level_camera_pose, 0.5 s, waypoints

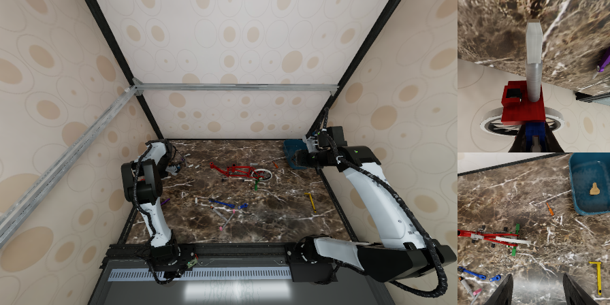R 321 502 381, -15 82 55, 98 18 0, 54. L -402 690 386, -51 82 -27, 51 4 -86, 13. Camera 793, 1 76 65, 100 -1 0
R580626345485582555598518500054 L400672347449582473551504414013

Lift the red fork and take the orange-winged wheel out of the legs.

R564622361461567563589546505021 L401669347449582473551503414000
